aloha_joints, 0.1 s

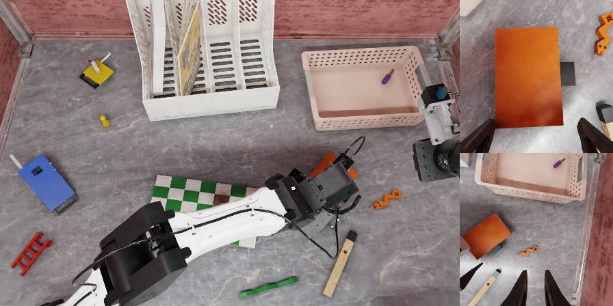R joints -10 75 74 -61 -3 -21, 306 -350 213, 45 -4 -89, 18 -98 13, 19. L joints -62 132 105 -33 -9 -17, 271 -183 47, 35 -35 -87, -69 -72 1, 92. Camera 12 -6 847, 42 1 -91, 2 -100 -1
[-1.087, 2.305, 1.827, -0.584, -0.162, -0.301, 0.98, -0.177, 1.312, 1.285, -1.068, -0.054, -0.372, 0.20]

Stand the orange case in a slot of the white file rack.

[-1.083, 2.296, 1.844, -0.619, -0.187, -0.323, 1.00, -0.177, 1.312, 1.285, -1.068, -0.054, -0.372, 0.19]
